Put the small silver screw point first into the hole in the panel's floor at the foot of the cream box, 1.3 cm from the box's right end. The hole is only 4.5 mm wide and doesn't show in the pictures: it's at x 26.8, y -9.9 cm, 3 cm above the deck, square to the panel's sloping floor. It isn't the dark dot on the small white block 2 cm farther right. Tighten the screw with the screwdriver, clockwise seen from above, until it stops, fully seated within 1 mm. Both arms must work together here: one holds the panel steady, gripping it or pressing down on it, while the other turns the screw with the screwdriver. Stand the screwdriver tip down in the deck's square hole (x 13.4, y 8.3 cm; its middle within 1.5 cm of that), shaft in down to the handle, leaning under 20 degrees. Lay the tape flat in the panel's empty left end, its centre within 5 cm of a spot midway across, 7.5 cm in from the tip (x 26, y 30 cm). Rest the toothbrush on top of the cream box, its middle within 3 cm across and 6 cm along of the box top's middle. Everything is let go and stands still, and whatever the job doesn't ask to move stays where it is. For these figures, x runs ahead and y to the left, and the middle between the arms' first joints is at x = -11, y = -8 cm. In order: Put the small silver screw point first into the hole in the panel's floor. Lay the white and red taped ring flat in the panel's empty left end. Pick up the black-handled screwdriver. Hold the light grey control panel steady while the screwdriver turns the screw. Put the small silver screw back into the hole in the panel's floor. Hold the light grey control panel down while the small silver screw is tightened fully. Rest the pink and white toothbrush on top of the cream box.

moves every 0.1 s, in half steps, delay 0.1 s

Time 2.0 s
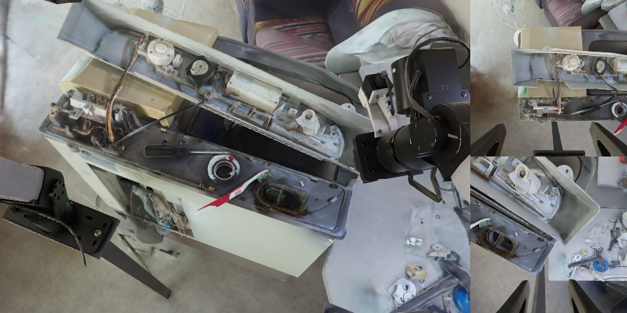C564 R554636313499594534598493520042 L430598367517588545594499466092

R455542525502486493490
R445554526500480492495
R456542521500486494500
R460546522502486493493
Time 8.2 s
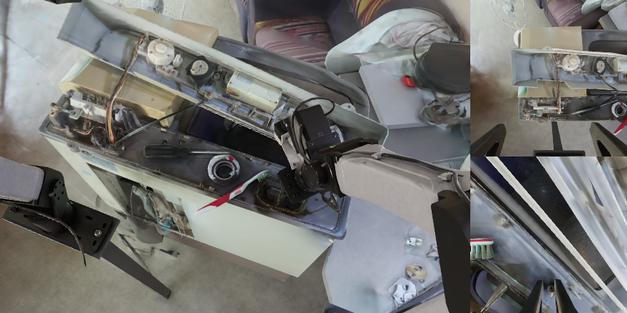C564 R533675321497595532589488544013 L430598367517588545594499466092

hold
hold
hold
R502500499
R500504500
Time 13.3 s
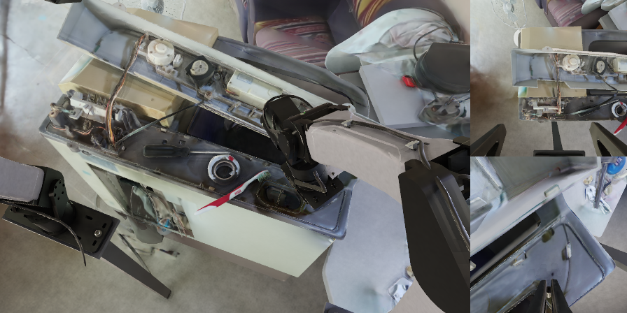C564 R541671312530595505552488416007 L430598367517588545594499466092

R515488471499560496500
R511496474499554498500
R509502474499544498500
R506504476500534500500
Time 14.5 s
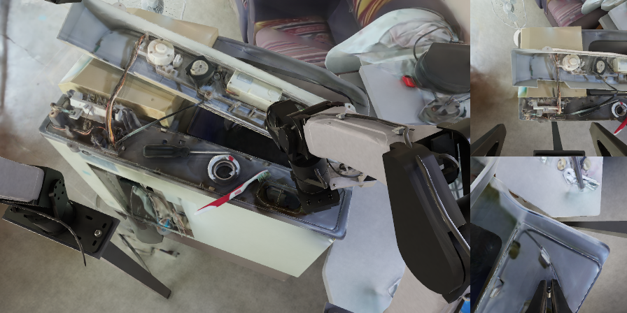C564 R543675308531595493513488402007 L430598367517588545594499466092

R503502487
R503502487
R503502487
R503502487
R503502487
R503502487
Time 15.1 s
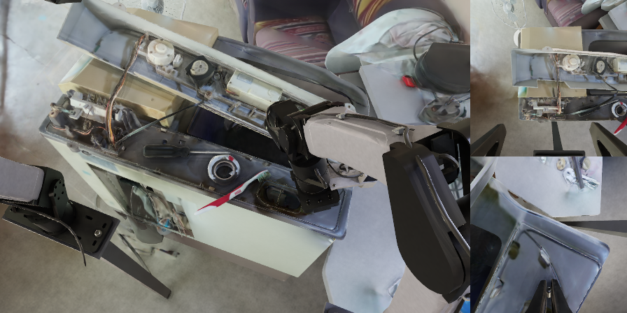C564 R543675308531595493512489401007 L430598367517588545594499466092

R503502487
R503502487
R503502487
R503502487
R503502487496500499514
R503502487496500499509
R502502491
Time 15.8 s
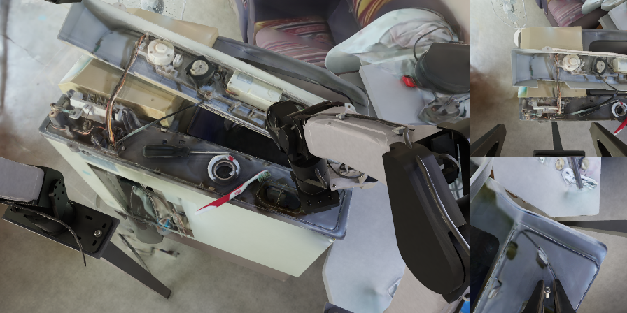C564 R543675308532594492512487402014 L430598367517588545594499466092

R501504496
R501504496
R501504496
R501504496
R501500496500498500525
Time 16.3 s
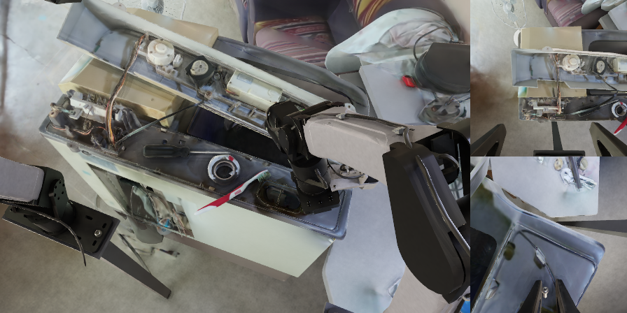C564 R543675307532594491511487402016 L430598367517588545594499466092

R501498496500498500525
R499500502502498501518
R494502510505498503506
R495504512507498502500
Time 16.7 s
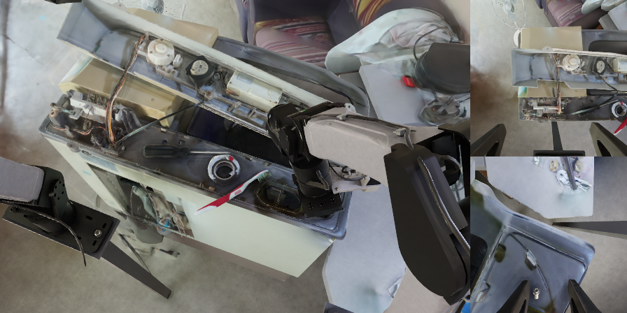C564 R544674305533594489511484402042 L430598367517588545594499466092

R494504514507498502500
R494504514507498502500
R494504514507498502500
R494504514507498502500
R494504514507498502500
R494504514507498502500
R494504514507498502500
R494504514507498502500
R494504514507498502500
R494504514507498502500
R494504514507498502500
R494504514507498502500
R494504514507498502500
R494504514507498502500
R494504514507498502500
R494504514507498502500
R494492514509500510500
R494482514513502517500
R492480515511504532500
R490478517508506543500
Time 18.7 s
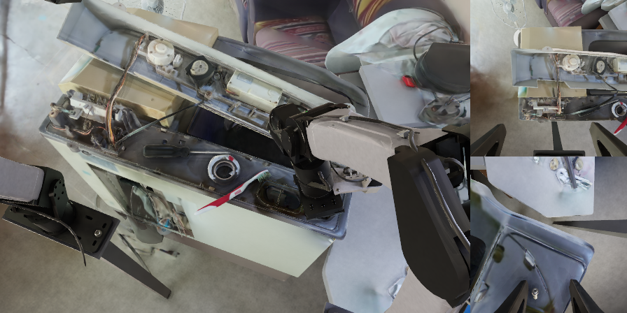C564 R544674305530595489510485402045 L430598367517588545594499466092

R488476518503504549500
R484474517502502551500
R480472516504498551500
R477470515504498551500
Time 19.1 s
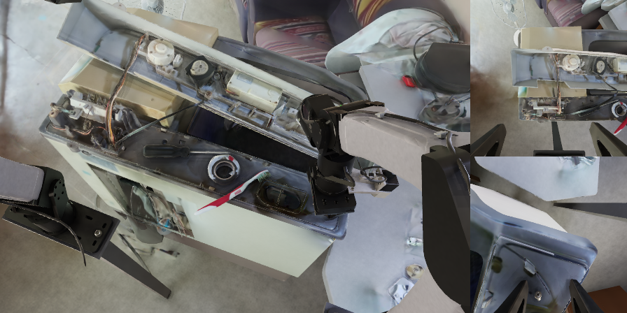C564 R545674306509598485505485401045 L430598367517588545594499466092

R477470515505498548500
R477470515505498548500
R477470515507498548500
R479472514507498548500
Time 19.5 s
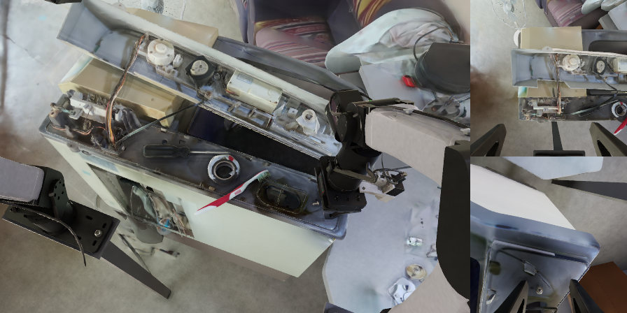C564 R545674306489598483504483402045 L430598367517588545594499466092

R479480514511496538495
R481488514514494529495
R481494514516492520494
R484490517516494514494
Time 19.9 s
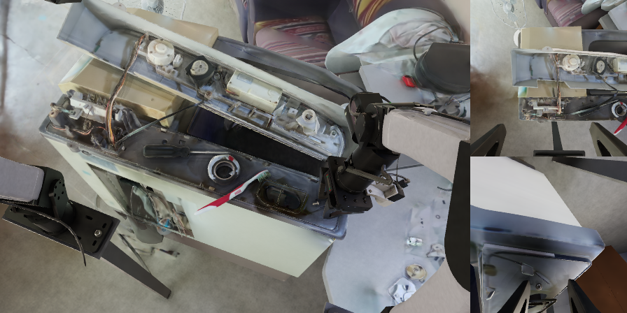C564 R544674306474595483504483401041 L430598367517588545594499466092

R488486518515494510494
R488486516513494509494
R489486513510494507495
R491486511510496507500
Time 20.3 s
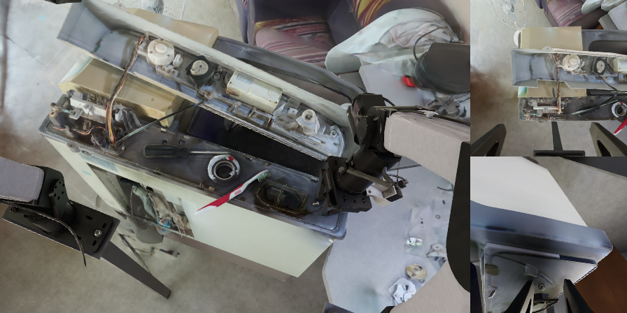C564 R543675306471595486505487401032 L430598367517588545594499466092

R493484510508496506500
R493484510508496506500
R494486510507498504500
R496486509507498502500
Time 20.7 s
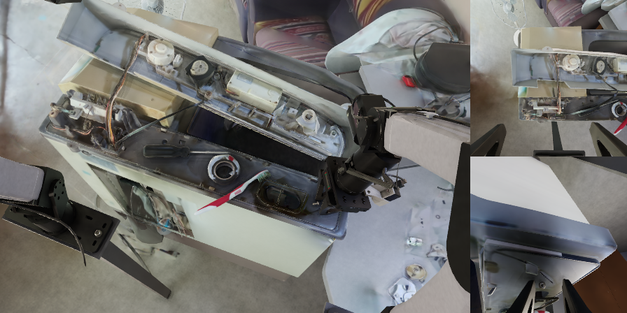C564 R543674307469594486507488401030 L430598367517588545594499466092

R498488509
R502494506
R501498504
hold
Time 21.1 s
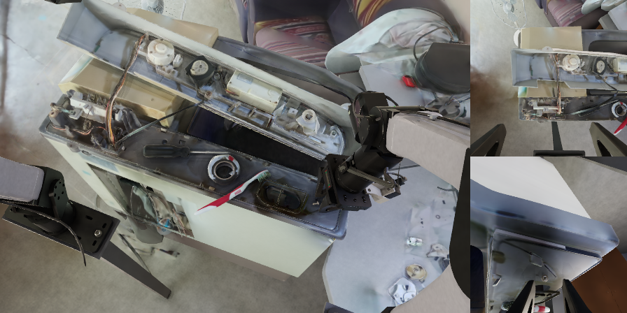C564 R542673307468594489508491401030 L430598367517588545594499466092

hold
R501498504
R501498504
hold
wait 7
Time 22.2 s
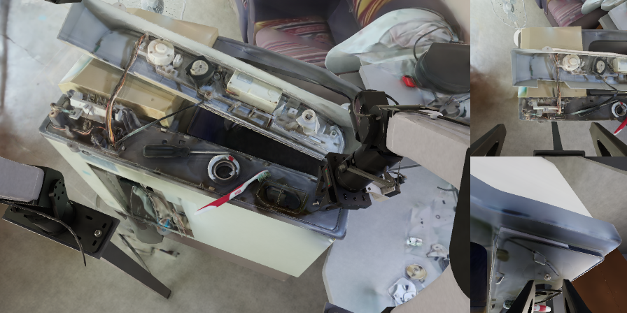C564 R542673308468594489508491401030 L430598367517588545594499466092

hold
R501506498496500499500
R501512498494500500500
R501518498491500498500
R500524494487500499500
R501524489487500499500
R501520487489500499500
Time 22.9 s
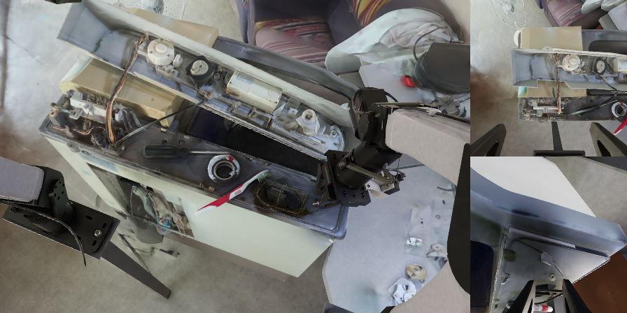C564 R542673309468594489508491401030 L430598367517588545594499466092

R501514487491500498500
R501514487492500500500
R501514487492500500500
R501514487491500498500
R501512489494500500500
R502508491
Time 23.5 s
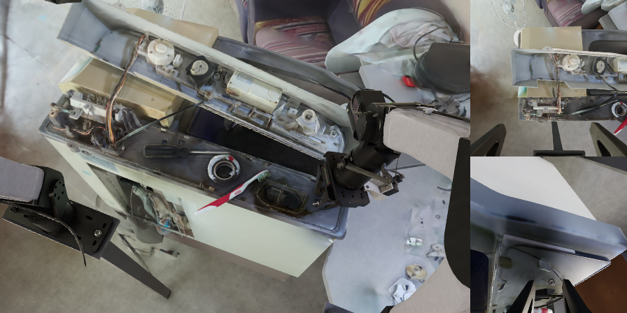C564 R542674309468594487508489401030 L430598367517588545594499466092

R500506494
R500506492
R500504494
R500504494
R500504494
R500504494
R500504494
R500504494
R500504494
R500504494
R500502494
R500500494
R500500494496500499495
R500500494496500499495
R500500494498500499494
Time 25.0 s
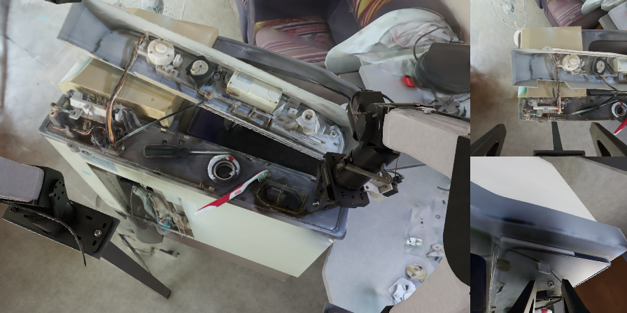C564 R542675309468594487508489401027 L430598367517588545594499466092

R502500493498500499494
R502500493498500499494
R502498493498500499494
R503498495498500499494
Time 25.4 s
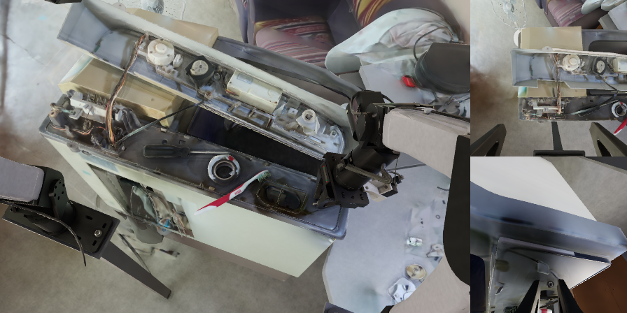C564 R542675309468594486508488401019 L430598367517588545594499466092

R501498496498500499494
R501498498499500498495
hold
hold
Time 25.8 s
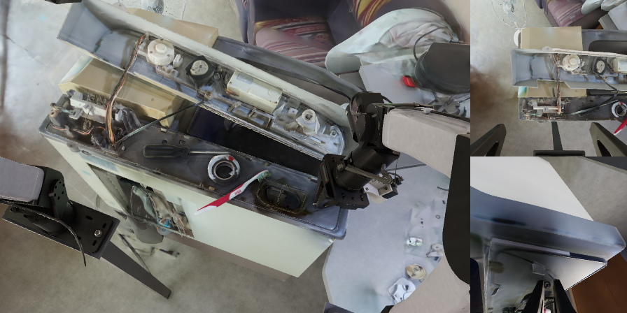C564 R542675308467593485508487401011 L430598367517588545594499466092

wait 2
R502500501
R502502501
R502502501
hold
R502502501502500499495
R502502501502500499495
R501502502502500499495
R501502502502500499495
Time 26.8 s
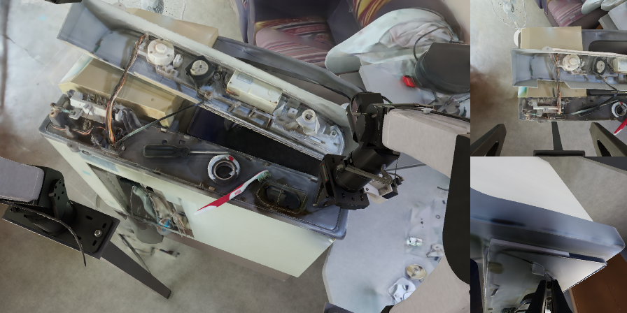C564 R542675308468593485508487401007 L430598367517588545594499466092

R501502502502500499495
R501502502502500499507
hold
hold
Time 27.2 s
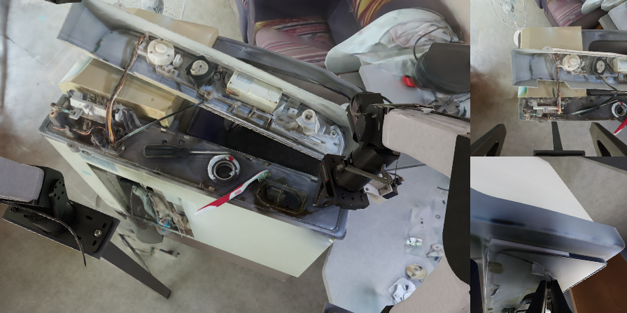C564 R542675308468593485508487401007 L430598367517588545594499466092

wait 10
R502476506512498497500
R500450508521494492500
R500432515524486481500
R494418529526478474500
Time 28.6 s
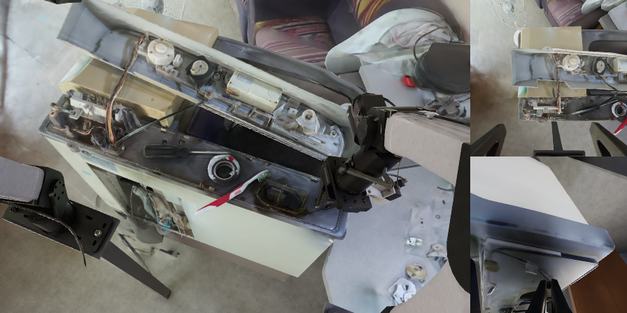C564 R543673306471595487509490401007 L430598367517588545594499466092

R490416532522472467500
R493412541521472465500
R496412545525472464500
R498414544527470463500
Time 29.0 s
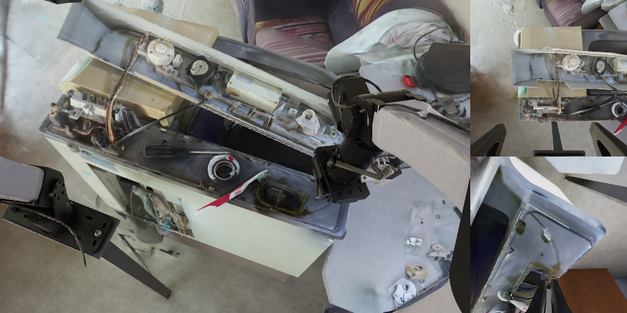C564 R542666308486599492521495402007 L430598367517588545594499466092

R497420547530468465500
R494424554531466469500
R493430562536464471500
R490434569538462473500
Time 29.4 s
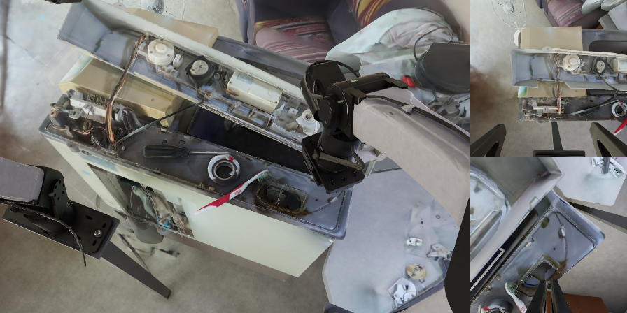C564 R541658313507600501537499407007 L430598367517588545594499466092

R486438577541460476500
R481438588546458481500
R474438601551458483500
R470436608554456485500
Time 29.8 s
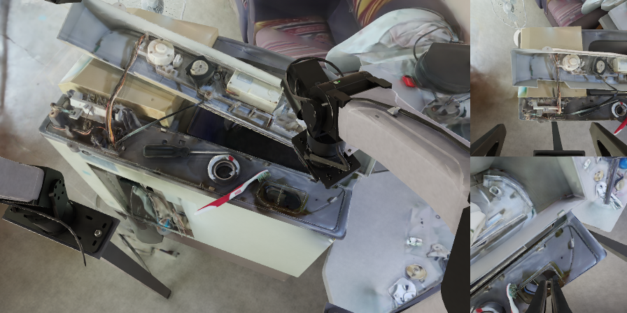C564 R541656318520597513553500415007 L430598367517588545594499466092

R466436609556456486500
R466436609556456486500
R467436605556456486500
R467436603556454484500
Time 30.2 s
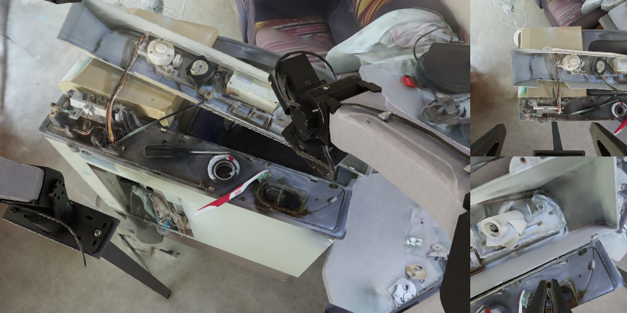C564 R539653328524592532569507428007 L430598367517588545594499466092

R463440606556454484500
R459442611558454486500
R455460612555458489500
R451476614554462491500
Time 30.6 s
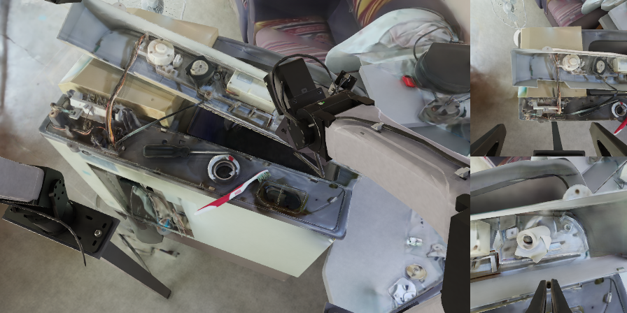C564 R537654336524583550583509446007 L430598367517588545594499466092

R456472595545472496500
R458486587537478498500
R460488580533484499500
R463490575530486502500
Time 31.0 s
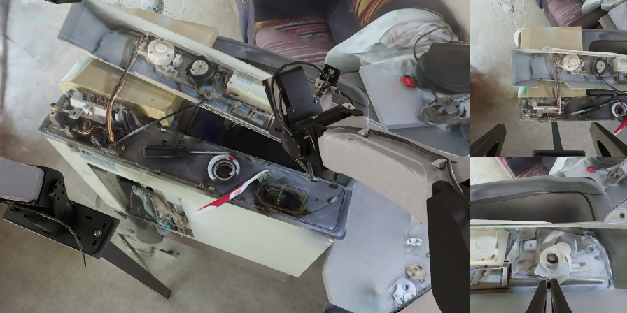C564 R535656344521577561590510457007 L430598367517588545594499466092

R467494566526490503500
R467498559522490504500
R466504555520492505500
R468506549516492506500
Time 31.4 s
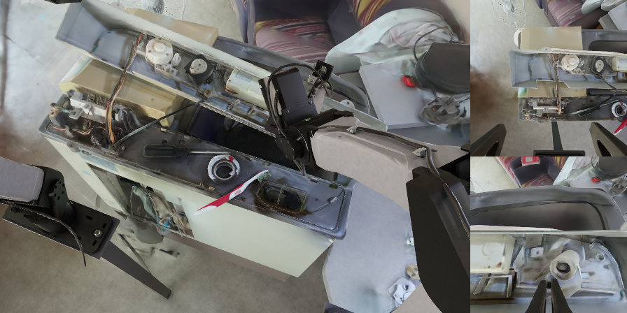C564 R533658349521571567591511460007 L430598367517588545594499466092

R468510542512492507500
R467516538508490508500
R467520536507490509500
R467524536505490509500
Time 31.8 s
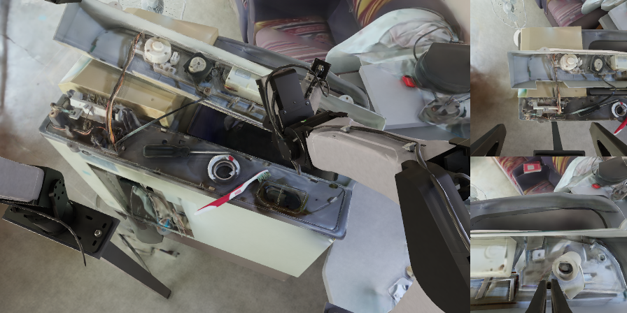C564 R532658352522568570591512460007 L430598367517588545594499466092

R466526533502490508500
R466524528500488508500
R467524524498488509500
R466524520498488509500
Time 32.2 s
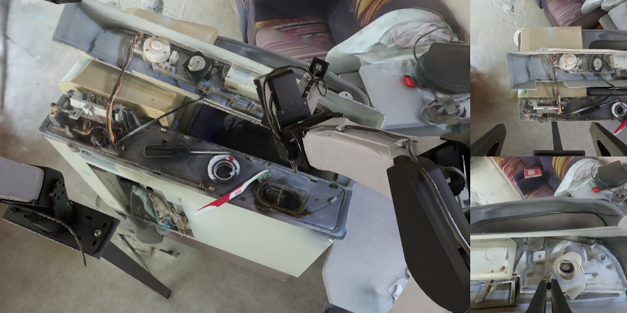C564 R532658354523566572591513460007 L430598367517588544594499466092

R466524520498486509500
R466524520498486509500
R468524519498488509500
R466524520498486509500
R468524519496488509500
R468524519496488509500
R466524520496486509500
R468524519496486509500
R466524518496486509500
R466524520496486509500
R500500500500500500500
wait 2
R496502501
R485500506499494502500
R472498512497488505500
R465500522498484507500
R462502534498480509500
R462500534498480509500
R461506538498478509500
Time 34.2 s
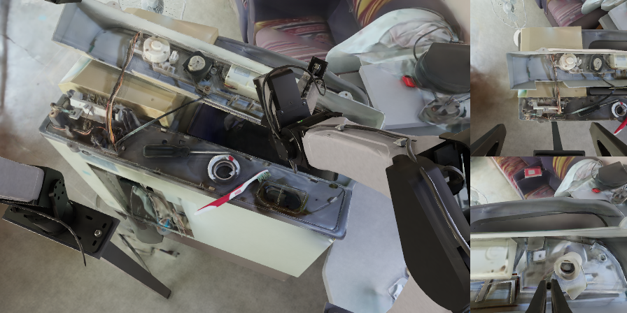C564 R532658354523566572591512460007 L430598367517588544594499466092

R469502544500482508500
R474500547503484510500
R481484551507488509500
R481480549511490509500
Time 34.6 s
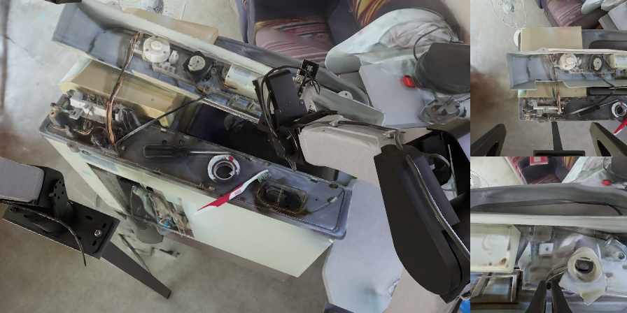C564 R529664355516571569594511467007 L430598367517588544594499466092

R481482551510492507500
R482484553512494507500
R481484551512494507500
R484482546512494507500
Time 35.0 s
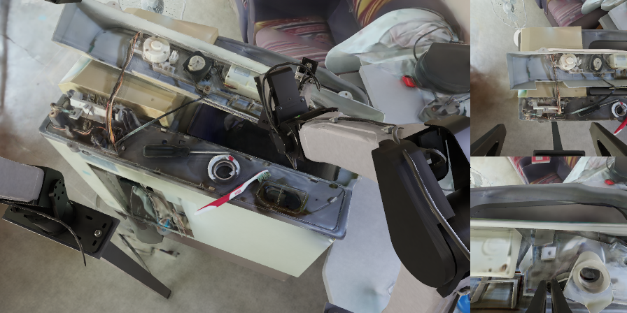C564 R529664356515571569594511468007 L430598367517588544594499466092

R482482540510494507500
R482482540510494507500
R484482540510494507500
R484482540510494507500
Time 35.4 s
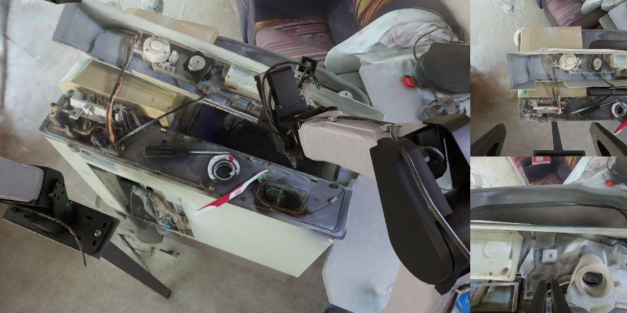C564 R529665358515571569594511468007 L430598367517588544594499466092

R484480533510496507500
R486476525510496506500
R486474518510498506500
R490476515509498504500
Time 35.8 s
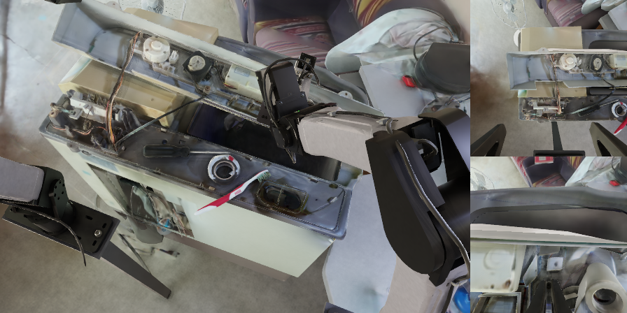C564 R528665360513571569595513470007 L430598367517588544594499466092

R493480512507500504500
R496486507
R497490503
R498492501
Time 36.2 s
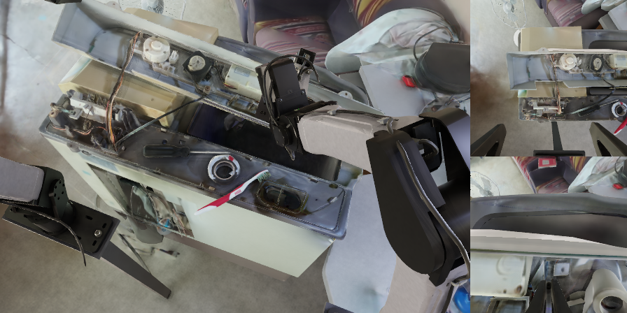C564 R527663362511569572595515471007 L430598367517588544594499466092

R500494500
R500494500
R500496500
R500496500
R500496500
R500496500
R500496500
R500496500
R500496500
R500496500
R501498504
R501502510
R501502510
R502506514500502500500
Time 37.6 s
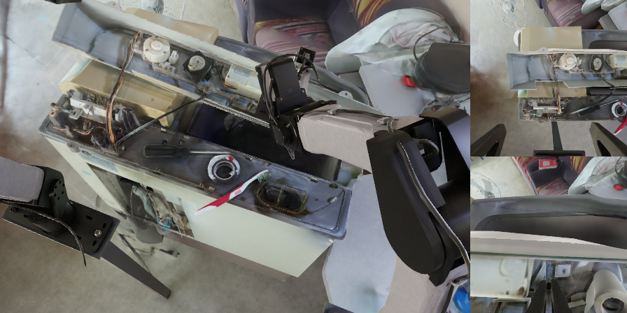C564 R527662363511568572594516471007 L430598367517588544594499466092

R504516515
R506520513
R508528506495502497500
R508536500493502496500
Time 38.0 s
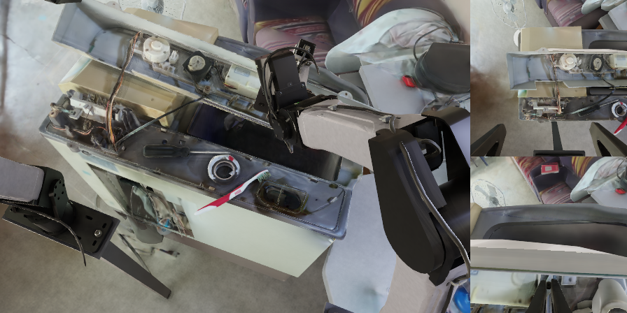C564 R526660365510566574594518472007 L430598367517588544594499466092

R508536498493502496500
R508534498493502496500
R508532498493502496500
R508528498495502497500
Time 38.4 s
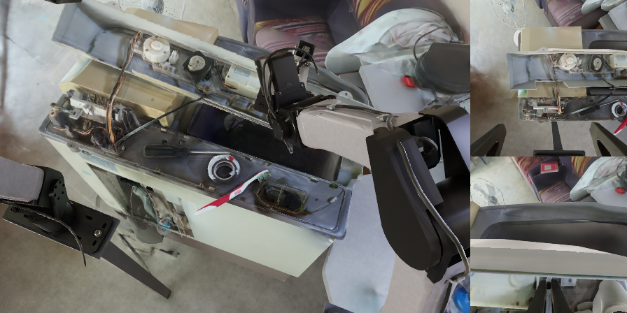C564 R526661365510567573594517471007 L430598367517588544594499466092

R508516498
R506504500
hold
hold
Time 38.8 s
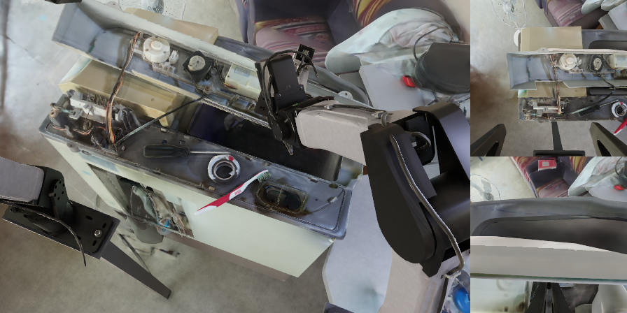C564 R527664365511568572594516470007 L430598367517588544594499466092

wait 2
R501506498498500499500
R501512498
R501512498
R501510498
R502506499
hold
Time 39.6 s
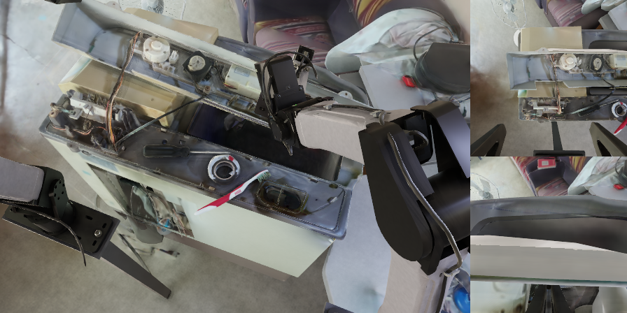C564 R527665365512569572594515470007 L430598367517588544594499466092

hold
R500508500
R499512498498500499500
R498514499
R498516499495500497500
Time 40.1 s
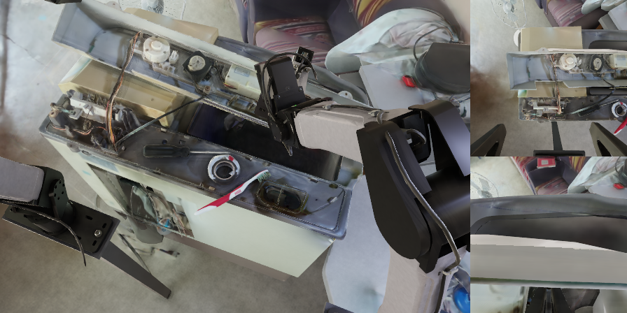C564 R527666365512569571594515470007 L430598367517588544594499466092

R498512499
R499510496
R498506494
R500504494
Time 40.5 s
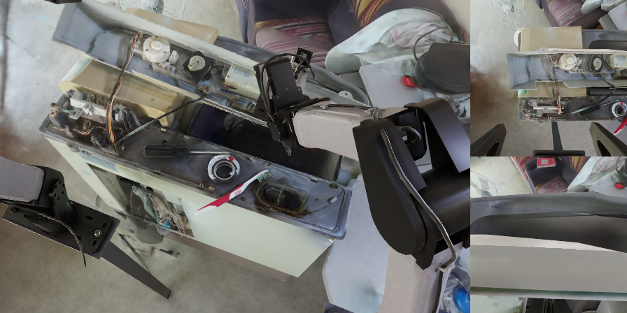C564 R527667366512569571594515470007 L430598367517588544594499466092

R500506494
R500506494
R500504494
R500504494
R500504494
R500506494
R503506495
R503506495
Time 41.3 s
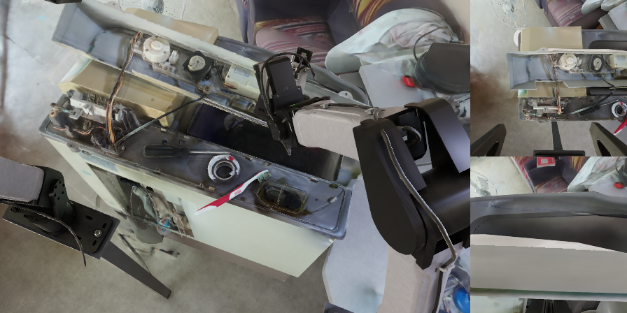C564 R527667366512569571594514470007 L430598367517588544594499466092

R503506495
R501506496498500499514
R503504495
R501504498500500500496
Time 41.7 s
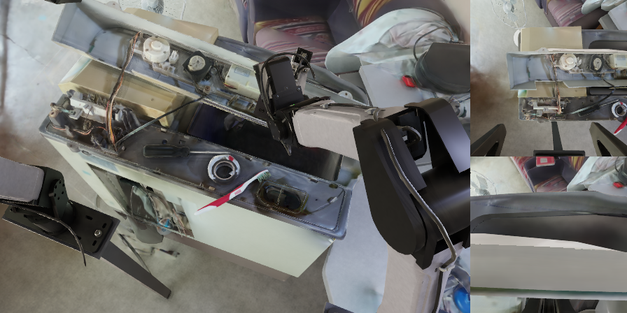C564 R527667366513570570594514469015 L430598367517588544594499466092

R498504499500498500494
R498502499
hold
hold
